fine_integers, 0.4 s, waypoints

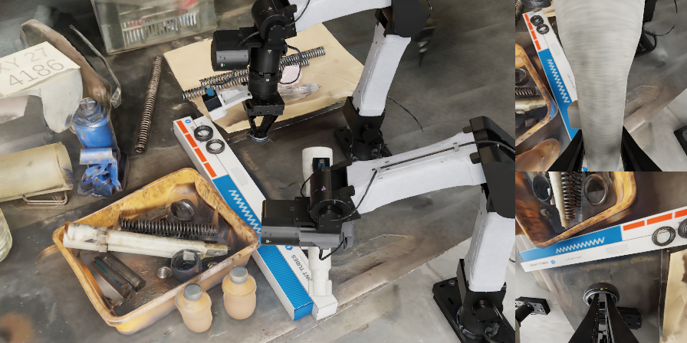R 253 -226 173, 14 17 -98, -10 -98 -18, 10. L 225 20 149, -24 -62 -75, -94 35 1, 44. Camera 575 709 1058, -23 -67 -71, -95 33 0
25320,-22552,17312,-29566,1684,-1907,1016,22535,1984,14934,14232,-20398,5319,4415

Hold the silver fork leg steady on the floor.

19184,-16894,23718,-26598,-761,-2472,2400,22534,1985,14933,14232,-20398,5319,0
